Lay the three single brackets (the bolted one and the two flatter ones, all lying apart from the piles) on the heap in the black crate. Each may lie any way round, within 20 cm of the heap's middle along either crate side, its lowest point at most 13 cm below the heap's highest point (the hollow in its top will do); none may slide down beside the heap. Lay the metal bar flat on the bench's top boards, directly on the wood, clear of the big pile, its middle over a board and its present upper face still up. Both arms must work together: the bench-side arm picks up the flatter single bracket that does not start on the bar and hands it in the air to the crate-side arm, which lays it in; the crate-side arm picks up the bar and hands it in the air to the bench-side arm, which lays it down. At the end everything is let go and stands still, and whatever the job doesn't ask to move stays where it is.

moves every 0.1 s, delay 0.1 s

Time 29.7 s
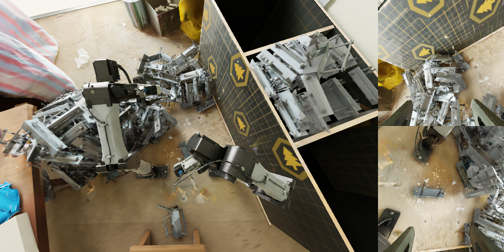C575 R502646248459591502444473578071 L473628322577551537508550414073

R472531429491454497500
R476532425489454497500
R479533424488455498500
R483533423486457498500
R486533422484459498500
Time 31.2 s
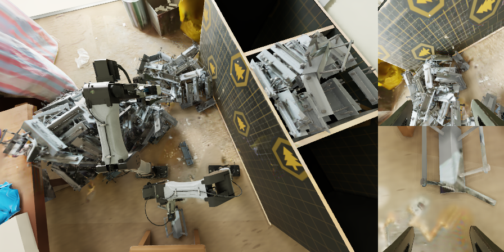C575 R482708191514582445402501478071 L473628322577551537508550414073

R498508468487500501500
R501503468489500500500
R500494475490501500500
R498489481491502499500
R496485485492503500500
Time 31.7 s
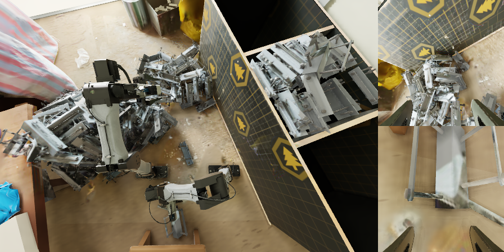C575 R483715185514580441403500476071 L473628322577551537508550414073

R495485485492503500500
R495485485492502500500
R495485485492502501500
R495486487492501501500
R495487491494501501500
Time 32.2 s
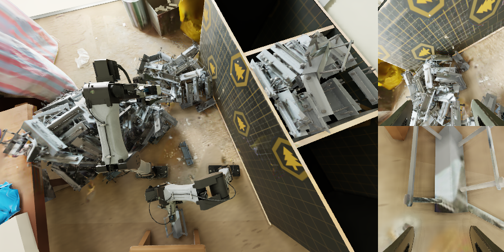C575 R483714183514577438403500477071 L473628322577551537508550414073

R496490494496501501500
R495492496498500502500
R495493498
R496495499
R498497501
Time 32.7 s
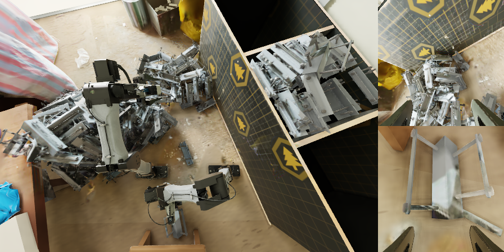C575 R482712182514575435402499478071 L473628322577551537508550414073

R500498501
R500498501
R500498501
R500498501
hold
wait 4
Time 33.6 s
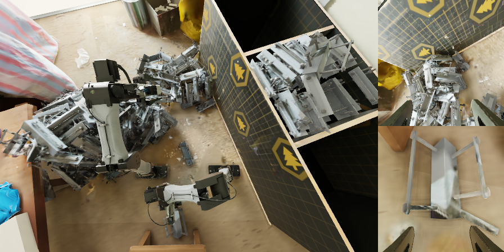C575 R482711181513575435402498478071 L473628322577551537508550414073

hold
R498506495
R497511488500499501500
R498519484
R501526483
R505531489502501494500
R510535493503502491500
R511531499503502491500
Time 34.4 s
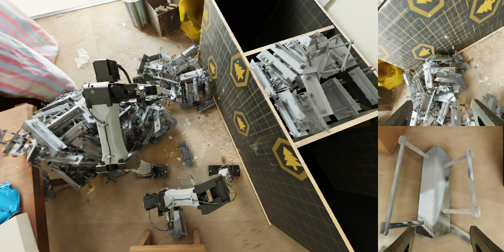C575 R479714174509574434404489475071 L473628322577551537508550414073

R511526502503502491500
R510523503503502492500
R509522503503502492500
R509522503503502492500
R509522503503502492500
R508518503503502493500
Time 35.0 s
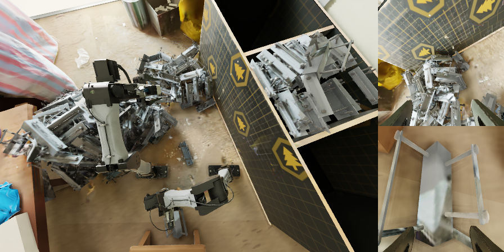C575 R480718174512575435403494475071 L473628322577551537508550414073

R505510502502501496500
R502504501
hold
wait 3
R500504500
R500508500
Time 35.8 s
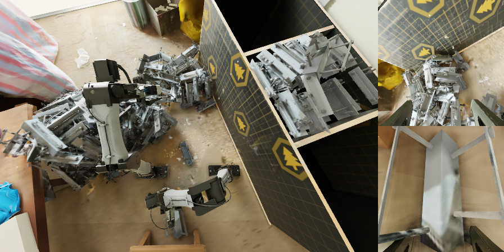C575 R482720175514575436403497476071 L473628322577551537508550414073

R503511502501500499500
R507512504503500498500
R507510504503500498500
R506510505503500498500
R506510505503500498460
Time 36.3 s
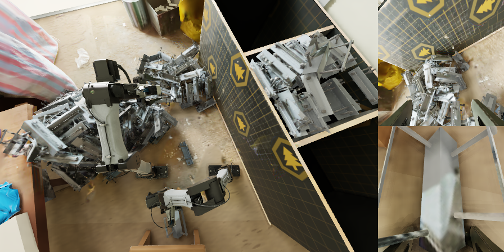C575 R482722174514575435403498477071 L473628322577551537508550414073

R506510505503499499460
R506510506504500498460
R507510506504499498460
R507510506504499498460
R506510506504499498490
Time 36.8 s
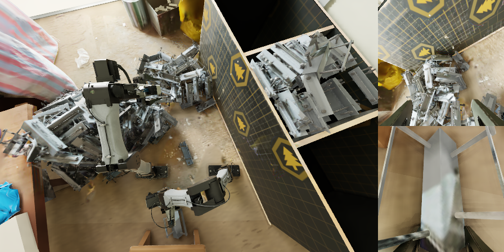C575 R481721174513574434403497477056 L473628322577551537508550414073

R505509505503500499490
R505509505503500498490
R506509505503500498490
R506509505503499498490
R506509505503499498490
R506509505503500498490
R505509505503500498490
R506509505503499498490
R506509505503499498490
R505509505503500499490
R505509505503500499490
R506509505503500498490
R506509505503499498490
R506509505503499498490
R502498504501500499490
R498486503498500500490
R496475508
R495465513498501500490
R489461522503504503490
R482457530508507507490
R476454534512509511490
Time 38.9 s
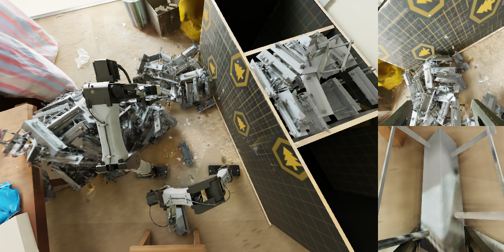C575 R486719181521578441403511479056 L473628322577551537508550414073

R474453537514510513490
R475452538514511513490
R478452538513511512490
R480451537513511512490
R481449535512511513490
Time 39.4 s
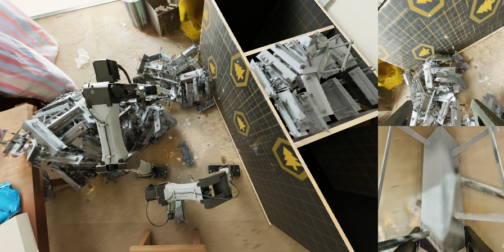C575 R485712197515591461401512491056 L473628322577551537508550414073

R483447534511512513490
R485444533509512514490
R487442531507512514490
R488440529506512515490
R490440527505512515490
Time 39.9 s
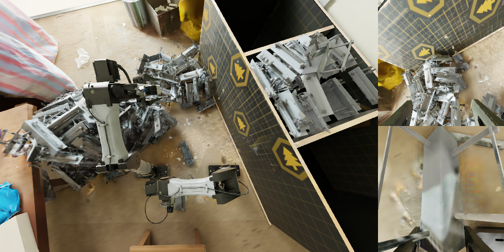C575 R486702212508597479401510505056 L473628322577551537508550414073

R492440526505512516490
R495440526504513516490
R497439526504513516490
R499439525503513516490
R500440524503514517490
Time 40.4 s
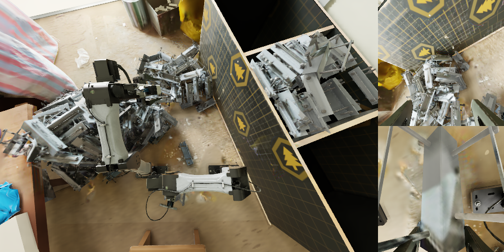C575 R489689223501599490402503519056 L473628322577551537508550414073

R503441524503514517490
R505441524503514517490
R507442524503515518490
R509443524503516518490
R511444524503517518490
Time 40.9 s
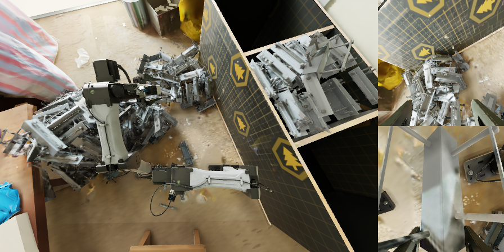C575 R494677233493600498407494535056 L473628322577551537508550414073

R513444525503517518490
R514446526503519519490
R514447526503520519490
R515448527503521519490
R516449528504522519490
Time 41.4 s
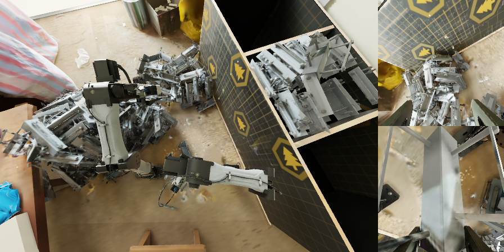C575 R501665244485599506418484555056 L473628322577551537508550414073

R517449530505525520490
R519448532505527521490
R522444539506533523490
R526441545507538525490
R530437547508542528490
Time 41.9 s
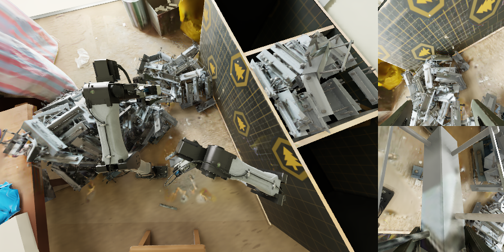C575 R508653260476595520448470580056 L473628322577551537508550414073

R534436546509543529490
R537434542511543530490
R538432538512542531490
R541429534515541532490
R544426531517541533490
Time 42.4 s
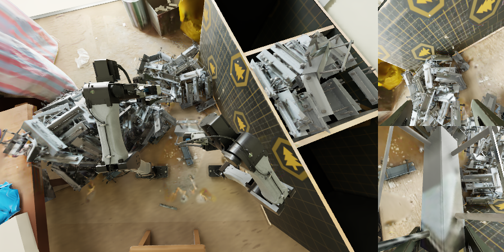C575 R522637282473585544509456589056 L473628322577551537508550414073

R548424524519540533490
R550423518521539533490
R552422511524537533490
R553421505526536532490
R556419496529535530490
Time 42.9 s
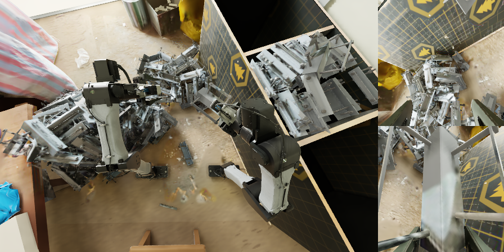C575 R543618297485567572567453557056 L473628322577551537508550414073

R557418490531535528490
R559420483533535526490
R559422477534535523490
R558430469532535520490
R556436463531534518490
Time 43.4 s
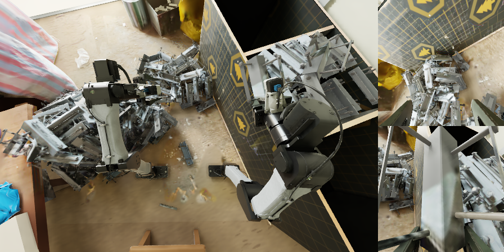C575 R572598300518543588594465498056 L473628322577551537508550414073

R550451459527533516490
R544462457523531514490
R536478453518529514490
R532487451515528513490
R520497455511523512490
